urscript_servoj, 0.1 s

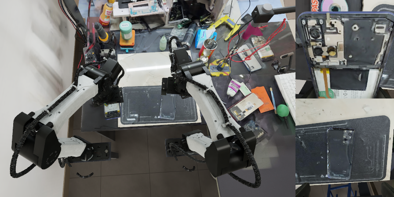R joints 13 73 59 -69 1 20, 222 -182 145, 13 2 -99, -13 -99 -4, 94. L joints -31 85 60 -66 0 -38, 206 106 104, -1 0 -100, 12 -99 0, 74. Camera -44 -47 864, 32 -1 -95, -6 -100 -1
servoj([0.2182, 1.2686, 1.0380, -1.2018, 0.0117, 0.3491]) # right
rq_move(0) # right
servoj([-0.5422, 1.4755, 1.0468, -1.1507, 0.0006, -0.6562]) # left
rq_move(53) # left

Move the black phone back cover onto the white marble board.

servoj([0.2921, 1.3126, 0.9351, -1.1214, 0.0078, 0.4679]) # right
servoj([-0.4046, 1.3619, 1.0096, -1.2177, -0.0020, -0.4573]) # left
rq_move(102) # left
